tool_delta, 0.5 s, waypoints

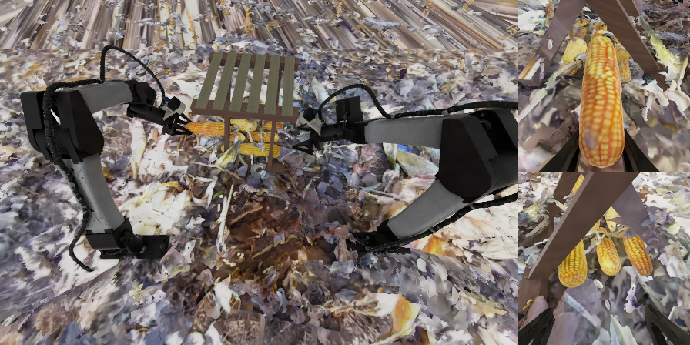R 153 536 410, -81 53 24, 29 1 96, 92. L -266 540 455, 84 54 -2, -2 0 -100, 41. Camera 621, 1 90 44, 100 -1 0

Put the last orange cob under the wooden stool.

R500500500500500500501 L535475585490511504459
